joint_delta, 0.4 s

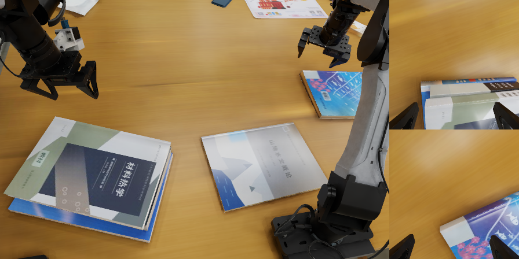R joints -22 136 117 -58 2 11, 475 -509 63, 20 -11 -97, -55 -83 -2, 95. L joints -17 105 84 -64 14 -1, 335 167 120, 1 -25 -97, -29 -93 23, 95. Camera -112 28 567, 58 -18 -80, -18 -98 9

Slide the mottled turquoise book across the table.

R448521529498547603500 L489552563498517447500
